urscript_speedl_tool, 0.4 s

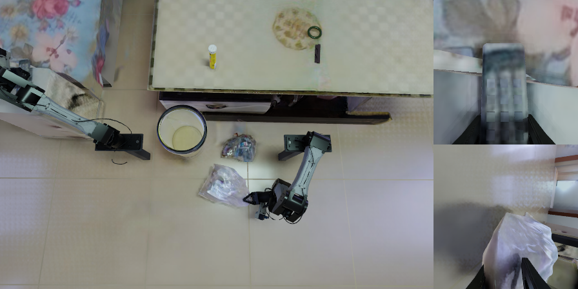R 167 1272 -40, -85 50 -14, -51 -86 0, 33. L -912 958 541, -4 82 57, 100 -1 9, 46. Camera 1409, 0 98 21, 100 0 0

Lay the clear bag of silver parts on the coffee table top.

speedl(in_tool([0.000, 0.116, -0.028, -0.05, -0.10, -0.08]), a=5) # right
rq_move(255) # right
speedl(in_tool([0.018, -0.002, -0.022, 0.00, 0.00, 0.00]), a=5) # left
rq_move(254) # left
